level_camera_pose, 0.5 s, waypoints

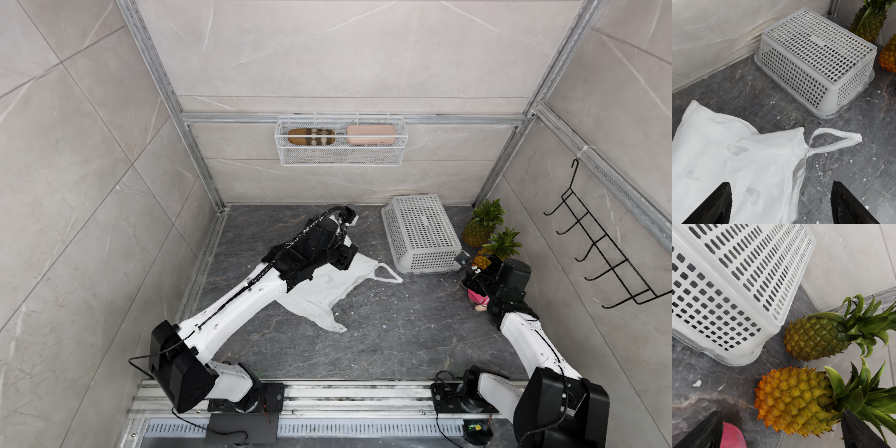R 453 738 458, 11 49 87, 58 -74 34, 76. L 33 611 447, 50 58 64, 78 1 -62, 62. Camera 897, 0 76 65, 100 -1 0
R613685364511549587558426534076 L508653362550558564578501438062

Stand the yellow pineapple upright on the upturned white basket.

R623672358529539587593468484093
